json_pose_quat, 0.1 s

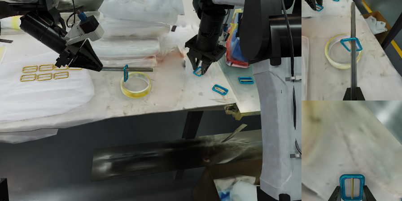R 468 -178 13, 1 -1 -100, -67 -74 0, 28. L 391 118 81, -15 -79 -60, -99 17 1, 7. Camera -74 -12 484, 66 -2 -75, 0 -100 3
{"right": {"position": [0.468, -0.178, 0.013], "rotation": [0.002, 0.934, -0.357, 0.006], "gripper": 0.028}, "left": {"position": [0.391, 0.118, 0.081], "rotation": [0.346, 0.578, -0.683, 0.282], "gripper": 0.007}}

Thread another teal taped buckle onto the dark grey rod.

{"right": {"position": [0.463, -0.179, 0.013], "rotation": [0.007, 0.934, -0.357, -0.003], "gripper": 0.000}, "left": {"position": [0.392, 0.118, 0.081], "gripper": 0.000}}
